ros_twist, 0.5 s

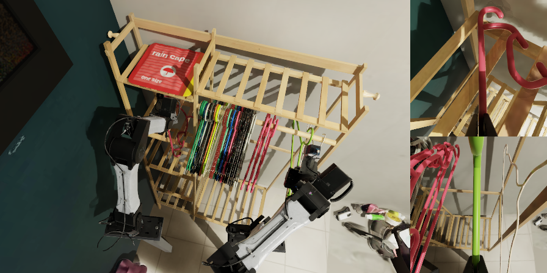R 195 -331 221, 72 -10 -68, -16 -99 -3, 4. L 510 203 34, 66 26 -70, 35 -94 -2, 7. Camera -121 -35 921, 51 3 -86, 8 -100 1

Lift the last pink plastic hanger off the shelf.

right_twist: {linear: {x: 0.015, y: -0.035, z: -0.041}, angular: {x: 0.00, y: 0.02, z: -0.10}}
right_gripper: {position: 0.000}
left_twist: {linear: {x: -0.011, y: 0.002, z: 0.013}, angular: {x: 0.00, y: 0.00, z: 0.00}}
left_gripper: {position: 0.000}
